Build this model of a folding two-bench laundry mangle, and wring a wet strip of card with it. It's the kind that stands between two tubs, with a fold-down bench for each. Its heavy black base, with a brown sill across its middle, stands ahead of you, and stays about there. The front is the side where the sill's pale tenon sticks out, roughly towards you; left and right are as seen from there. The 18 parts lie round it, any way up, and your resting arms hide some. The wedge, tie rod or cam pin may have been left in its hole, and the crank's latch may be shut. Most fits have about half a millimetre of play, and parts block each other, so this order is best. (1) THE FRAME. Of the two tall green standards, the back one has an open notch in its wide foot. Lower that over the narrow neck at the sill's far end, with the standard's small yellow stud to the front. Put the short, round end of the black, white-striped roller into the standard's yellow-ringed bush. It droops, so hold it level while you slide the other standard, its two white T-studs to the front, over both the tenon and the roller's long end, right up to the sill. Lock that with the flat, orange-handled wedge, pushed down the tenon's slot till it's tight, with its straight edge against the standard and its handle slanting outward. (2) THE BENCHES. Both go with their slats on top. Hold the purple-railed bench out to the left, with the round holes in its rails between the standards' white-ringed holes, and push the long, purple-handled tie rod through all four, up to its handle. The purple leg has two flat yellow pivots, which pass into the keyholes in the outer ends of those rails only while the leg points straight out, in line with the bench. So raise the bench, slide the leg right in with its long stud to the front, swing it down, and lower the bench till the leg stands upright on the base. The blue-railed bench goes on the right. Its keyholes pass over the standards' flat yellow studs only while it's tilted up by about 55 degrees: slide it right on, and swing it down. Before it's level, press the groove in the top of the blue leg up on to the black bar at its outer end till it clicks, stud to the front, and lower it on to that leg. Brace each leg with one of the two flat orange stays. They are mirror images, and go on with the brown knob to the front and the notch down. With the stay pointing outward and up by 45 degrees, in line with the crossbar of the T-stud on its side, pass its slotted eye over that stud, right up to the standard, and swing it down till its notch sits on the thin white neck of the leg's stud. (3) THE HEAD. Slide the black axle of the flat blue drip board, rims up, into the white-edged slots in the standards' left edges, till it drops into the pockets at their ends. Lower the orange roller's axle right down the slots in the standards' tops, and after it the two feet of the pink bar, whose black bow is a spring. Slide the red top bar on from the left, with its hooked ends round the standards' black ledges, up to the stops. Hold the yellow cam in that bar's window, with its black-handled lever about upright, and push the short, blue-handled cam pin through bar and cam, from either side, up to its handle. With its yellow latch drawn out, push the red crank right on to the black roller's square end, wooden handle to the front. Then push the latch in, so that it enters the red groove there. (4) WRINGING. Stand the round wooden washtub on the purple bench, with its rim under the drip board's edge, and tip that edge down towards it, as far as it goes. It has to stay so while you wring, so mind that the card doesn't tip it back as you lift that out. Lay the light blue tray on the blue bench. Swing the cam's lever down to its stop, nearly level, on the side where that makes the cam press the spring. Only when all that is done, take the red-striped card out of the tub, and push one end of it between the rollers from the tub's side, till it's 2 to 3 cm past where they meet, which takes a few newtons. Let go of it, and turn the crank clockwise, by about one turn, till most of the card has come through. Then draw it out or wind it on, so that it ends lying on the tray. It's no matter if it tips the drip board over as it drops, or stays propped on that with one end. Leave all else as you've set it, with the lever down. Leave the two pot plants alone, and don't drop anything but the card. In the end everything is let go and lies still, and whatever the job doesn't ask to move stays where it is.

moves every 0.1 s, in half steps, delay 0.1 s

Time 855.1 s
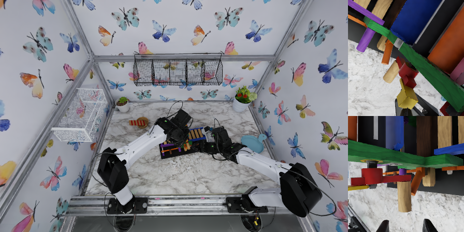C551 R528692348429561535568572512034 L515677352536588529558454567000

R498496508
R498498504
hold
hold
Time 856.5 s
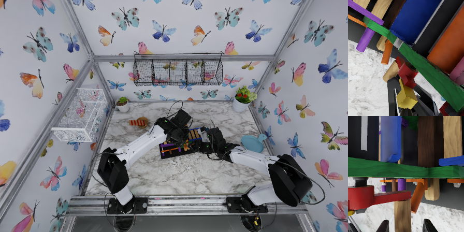C551 R523697351428560536567573512034 L515677352537588529558454567000

R488500509
R485502511
R485504513
R489498512
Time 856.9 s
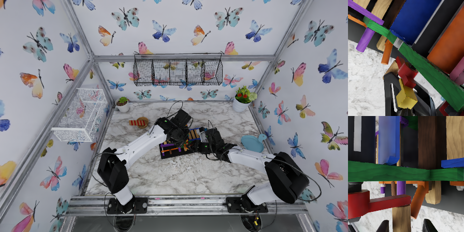C551 R521699351428560535567573512034 L515677352537588529558454567000

R491490512
R493486512
R494486510
R496486510
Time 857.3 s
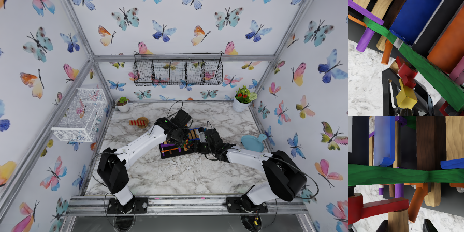C551 R521700351428560536567573512034 L515677352537588529558454567000

R496488510
R496488508
R496490506
R498496504
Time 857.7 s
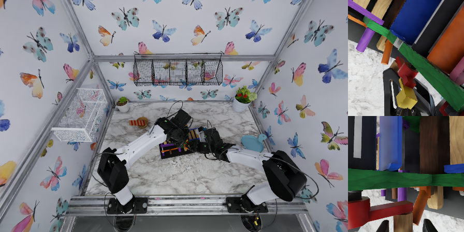C551 R520699352428559536567573513034 L515677352537588529558454567000

hold
hold
R500500500500500500478
R500500500500500500478
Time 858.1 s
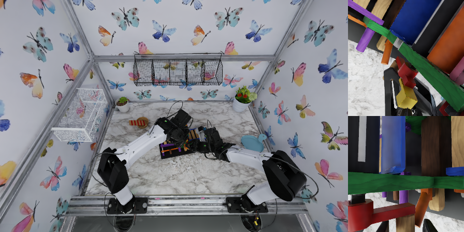C551 R520699353428559537566574513029 L515677352537588529558454567000

R500500500500500500488
hold
hold
hold
R500500500500500500506
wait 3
R500500502
R500498504
R500498504
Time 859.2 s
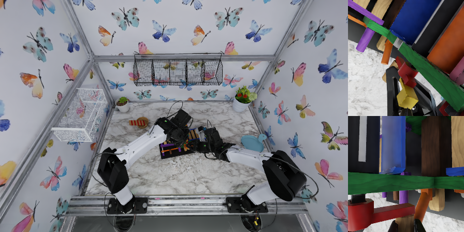C551 R520699353428559537566574513016 L515677352537588529558454567000

R500498504
R502498504
hold
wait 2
L502502506
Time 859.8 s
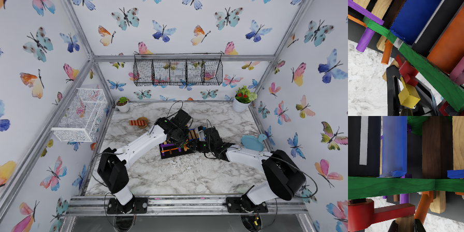C551 R520698353428559537566574513016 L515677352537588529558454567000

R500498504 L501502512
R500498504 L501502518
R498498504 L503508520
R500498504 L505514512
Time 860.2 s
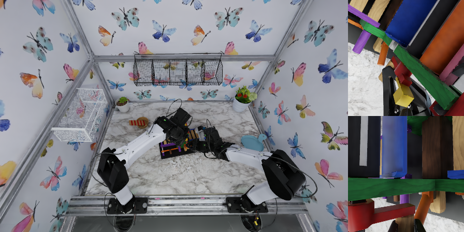C551 R519698353428559536567573513016 L514675354537587531556452567000

R500498504 L506520504496504504500
R500498504 L504518500496504502500
L504516500496504502500
L504516498496504502500
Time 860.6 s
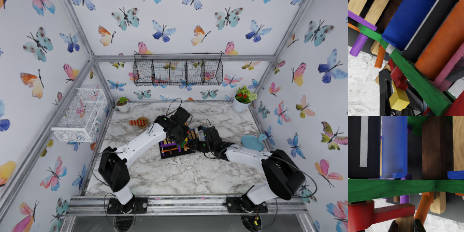C551 R519698353428559536567573513016 L514675355537587531556452568000

L504516498496504502500
L504514498
L504510498
L502506498
hold
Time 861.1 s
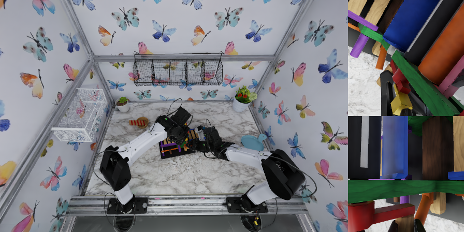C551 R519698353428559536567573513016 L515677355537588530557454568000

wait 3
L502506498
R500498502 L504510498
L504514498
L502520496
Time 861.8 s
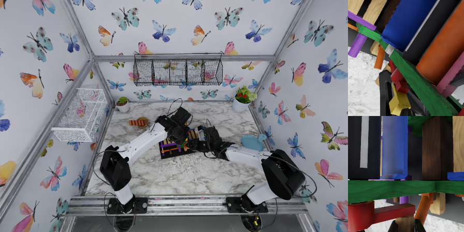C551 R519698354428559536567573513016 L515677355538588530557453567000

L502524494
L500526494
L502520494
L500518494
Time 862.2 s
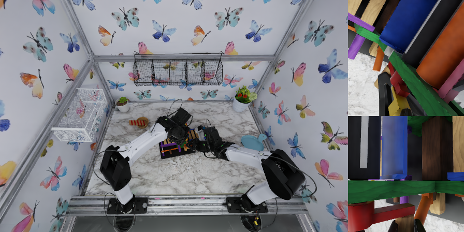C551 R519698354428559536567573513016 L516678356538587530557452567000

L500518494
L498518494
L498518492
L498518492
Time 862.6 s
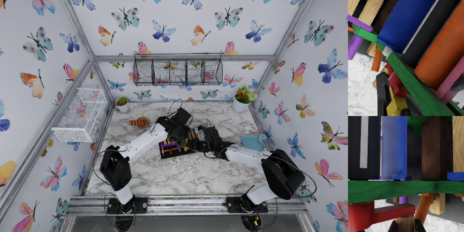C551 R519698354428559536567573513016 L516678356538587531556452567000

L496516494
L496514494
L496514494
L496512494
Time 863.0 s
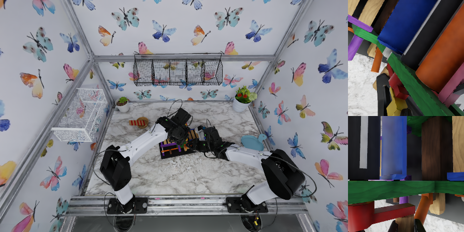C551 R520698354428559536567573513016 L516679356538587531556451567000

L496510494
L496504496
L496504496
L496504496
L498504498
L498502498
L498502498
L498502498
L498502498
L498502498
hold
L498502498
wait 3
R498500500500500500517 L496496500
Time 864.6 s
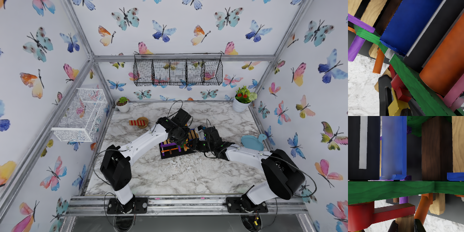C551 R520698354428559536567573513016 L516680356538587531556452568000

R500500500500500500517 L494490502500500498500
R500502498500500500511 L496486500
R500508492 L500480500
R513500485 L502480494504500496500
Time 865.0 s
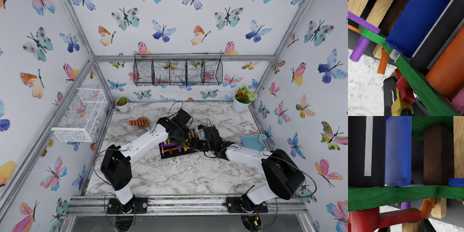C551 R519697355428558538566573514031 L515681355536588529557454568000

R521492481 L502480492504500496500
R523492479 L502480492504500496500
R525492477 L504478494504500494500
R521494473496496498500 L504478494504500492500
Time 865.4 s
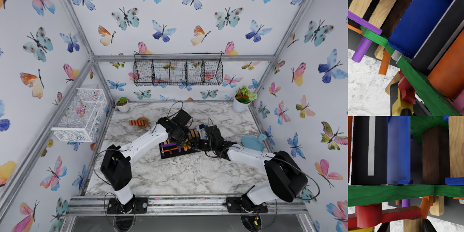C551 R521695355428558539566574513032 L515681355535589530557455569000

R521498469494494498500 L504478494504500492500
R520504467492492496500 L506478496504502492500
R520506467492492496500 L508478496504502492500
R520512465492492496500 L508478498504502492500
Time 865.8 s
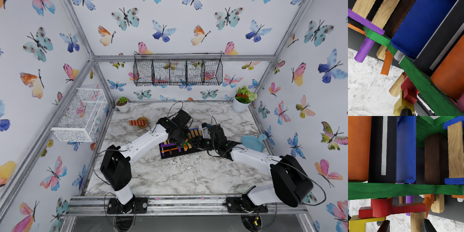C551 R523691355428556541565574514032 L514681354534589529557455569000

R524518465490494494500 L508478500504500492500
R522524467488496493500 L506478506506500492500
R518534467486496491500 L504478510506500492500
R516540467484496491500 L504482510506498494500
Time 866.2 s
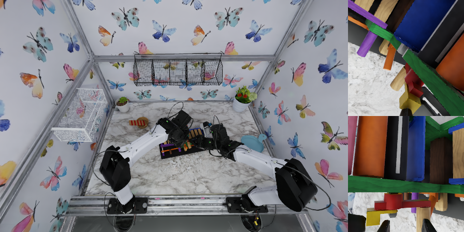C551 R524688355427553542564575517032 L515680352536589528557456569000

R515540469484496491500 L504488510506498496500
R515540469486496491500 L504494508
R513540469486496491500 L502496508
R511532475488496491500 L500496506
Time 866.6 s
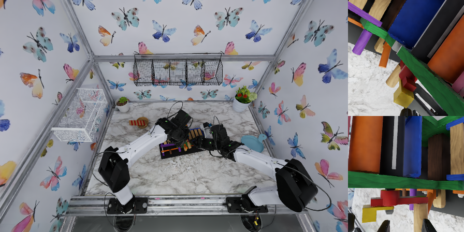C551 R525690353427555540565574515032 L516679353537588529556453568000

R507516484492496496500 L500498504
R502506492 L498498504
L498498504
hold
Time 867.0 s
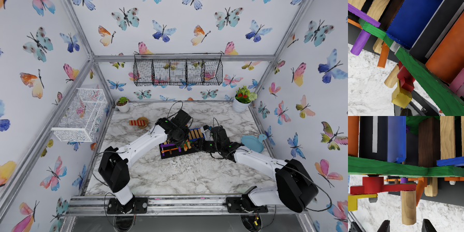C551 R526693350428559536567573513032 L516678353538588530556453568000

hold
L502504502
L504510502
L504514502
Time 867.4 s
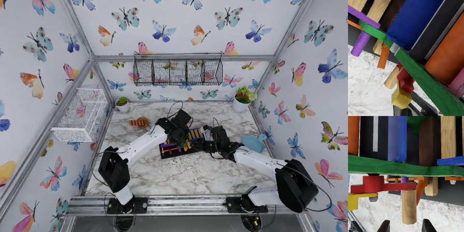C551 R526693350428559536567573513032 L515678354537588531556452568000

L504518500
L502520500
L500516498
L500516498
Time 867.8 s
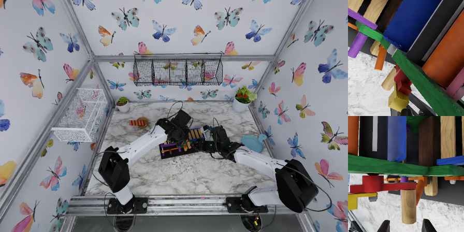C551 R526693350428559536567573513032 L516679354538587532555451568000

L500516498
L500516496
L500514496
L498514496
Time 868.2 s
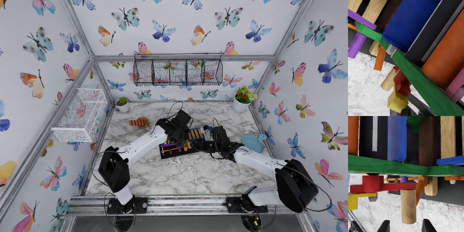C551 R526693350428559536567573513032 L516679354538587532555451568000

L500510498
L500510498
L502506500
L502506500
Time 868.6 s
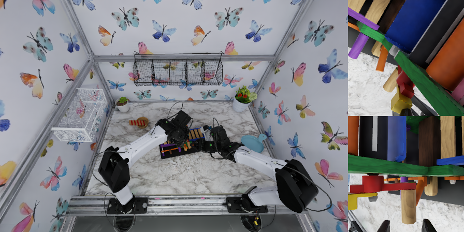C551 R526693350428559536567573513032 L516680354537587531556452568000

L500506500
L500506500
L500506500
L500504500
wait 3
R518496511498506498500 L489488485496500504500
R535492524496512498500 L475476471492500508500
R552480537496520498500 L467474470499496514500
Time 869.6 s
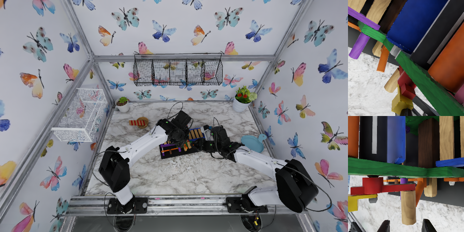C551 R528693351429559537567573512032 L515680354537588530556453568000

R558466545498522498500 L467468478509494518500
R550458544500520500500 L471462489517492517500
R552452546502520500500 L469474489519492521500
R558454543502520500500 L467492486519492525500
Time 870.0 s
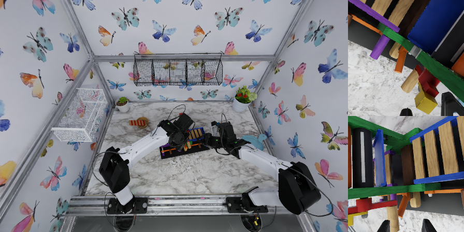C551 R537689359434559546568573503032 L512682350527591531560459569000

R556458537500520500500 L467504482517492527500
R555456533500518500500 L459520476518494535500
R553458531500518500500 L453526476520494541500
R535468520500512500500 L447528475524496545500
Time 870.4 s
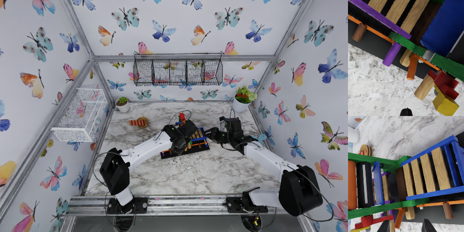C551 R545685365439559553568574497032 L511684347516592536565462566000

R516478509 L445526479528496547500
R500486500 L447522487530498547500
R498486500 L450516492532500548500
R496486500 L460514502534502548500
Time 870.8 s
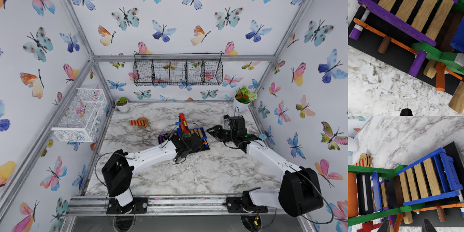C551 R550683367442559556567574493032 L506691341497589546573471561000

R496484502 L468516506536504548500
R498486502 L477516513538506548500
R500490502 L487512517540508546500
L497508520540510544500
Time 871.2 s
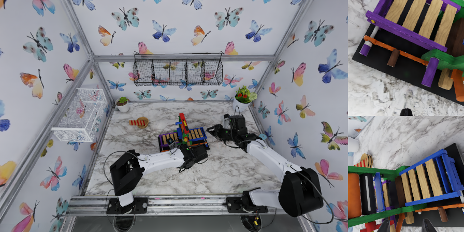C551 R550681367442559556567574493032 L504696340481579558582480554000

L503504520542512542500
L509502518542514540500
L513498515544516538500
L518498511542516536500
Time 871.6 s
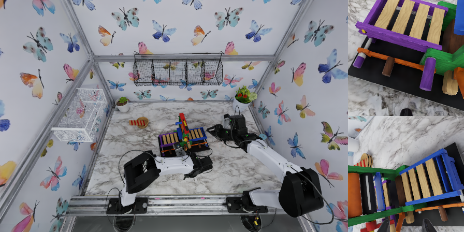C551 R550681367442559556567573493032 L506702341471561573589491544000

L520498507540518534500
L518500509535516530500
L517498513531514523500
L509490514523510517500
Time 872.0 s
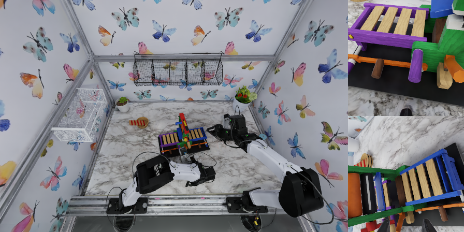C551 R550681367442559556567574493032 L510706341470545584594499535000

L501488518517506513500
L493486520512504511500
L487490521508502510500
L485492521506502510500
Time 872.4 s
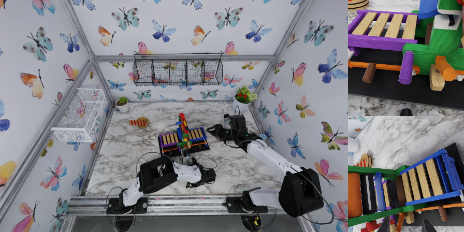C551 R550681367442559556567574493032 L512707342471539587595499531000

L483490525506500508500
L483488525506500508500
L487484521506500506500
L491480516506500506500
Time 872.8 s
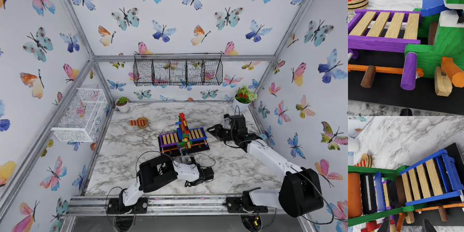C551 R550681367442559556567574493032 L510709344471539587595501531000

L493478512508500506500
L492476508508500506500
L492478508506500506500
L492478508506500506500
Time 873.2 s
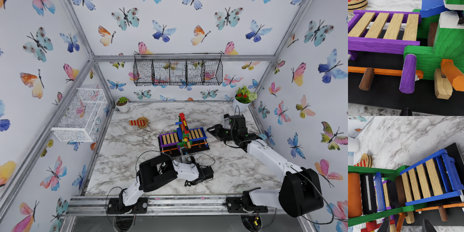C551 R550681367442559556567574493032 L510709345471538588595501531000

L492480508504500504500
L492482506
L494486502
L498488500
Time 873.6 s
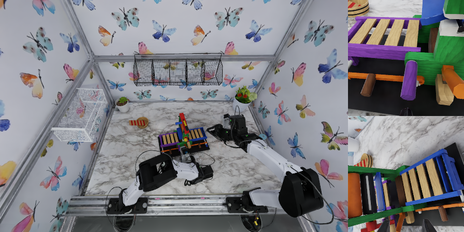C551 R550681367442559556567574493032 L509707346470536588595503531000

L498494498
hold
hold
hold
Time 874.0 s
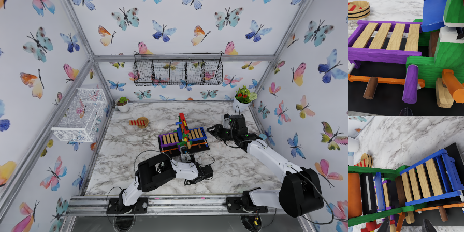C551 R550681367442559556567574493032 L509706346470536588595503531000

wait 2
L500500506
L497500512
L497502518
L499502520
L503500516
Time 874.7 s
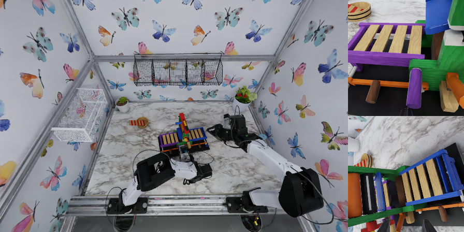C551 R550681367442559556567574493032 L508706347469536588595505531000

L506500510
L506498510502498494500
L505496512502498494500
L506496510504498494500
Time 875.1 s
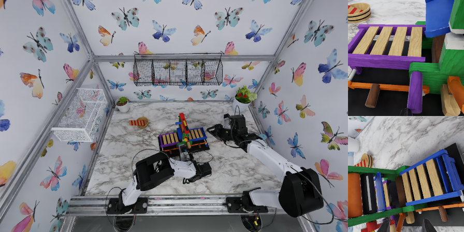C551 R550681367442559556567574493032 L507706348469536588595505531000

L506498510502498494500
L506498508502498494500
L508500508502498494500
L508500506502498494500
L508500508502498494500
L506500508502498494500
L508500508502498494500
L508500508502498494500
L508500508502498494500
L506500506502498494500
L508500506502498494500
L506500506502498494500
L506500506
L506500506
L506500506
L497498484500496498500
L488496459498494502500
L504476462496502506500
L516462467491510514500
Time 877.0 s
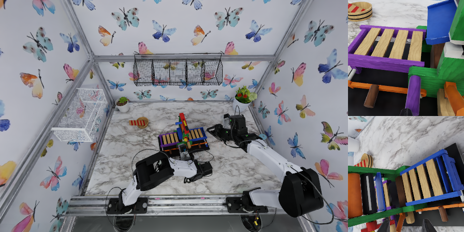C551 R550681367442559556567574493032 L508704348469536588594500534000

L484448493486502503500
L445434519482488489500
L415444524479478481535
L401468521477472479535
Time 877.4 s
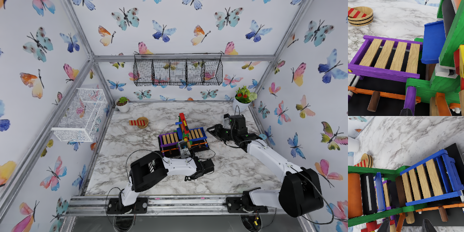C551 R550681367442559556567574493032 L508696348469538587594497534000

L432506497476484491522
L441524483472484491500
L439526481473480487500
L427518481473474479500
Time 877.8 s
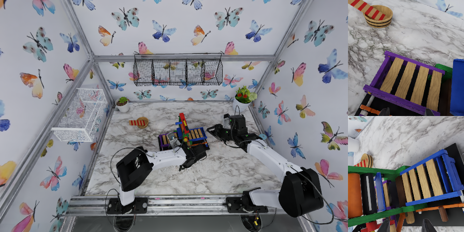C551 R550681367442559556567574493032 L496689355462547580586485550034

L417510482475470475500
L421512474475470473500
L425516468475470473500
L430518465475468473500
